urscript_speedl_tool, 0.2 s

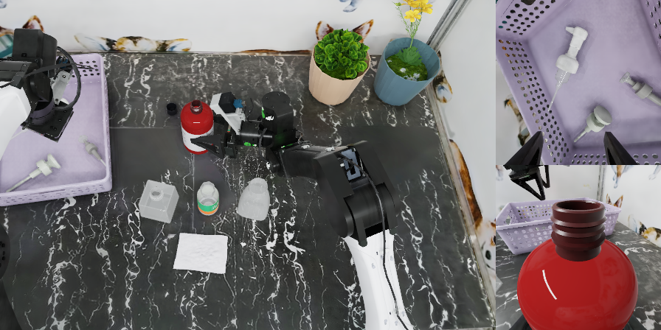R -49 792 497, -98 14 15, 15 2 99, 65. L -359 723 457, -33 89 31, 88 40 -24, 58. Camera 858, 6 89 46, 100 -7 0

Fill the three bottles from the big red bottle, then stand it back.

speedl(in_tool([-0.001, 0.003, -0.002, -0.01, 0.00, -0.02]), a=5) # right
rq_move(187) # right
speedl(in_tool([0.000, 0.000, 0.000, 0.00, 0.00, 0.00]), a=5) # left
rq_move(95) # left
